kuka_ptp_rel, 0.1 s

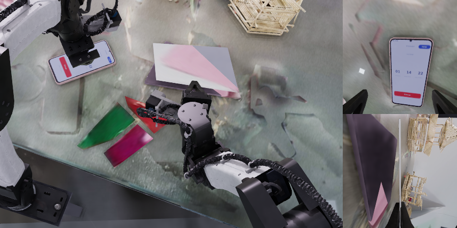R joints 46 107 38 45 30 -79, 369 -21 81, 91 21 -36, 34 11 93, 2. L joints 0 108 78 -51 0 48, 383 282 72, 16 0 -99, -73 -68 -12, 93. Camera 9 5 862, 33 1 -94, 30 -95 10

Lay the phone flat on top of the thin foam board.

R: PTP_REL {A1 -0.02, A2 0.05, A3 0.04, A4 -0.10, A5 0.02, A6 0.07}
R: GRIP(0.0)
L: GRIP(93.8)
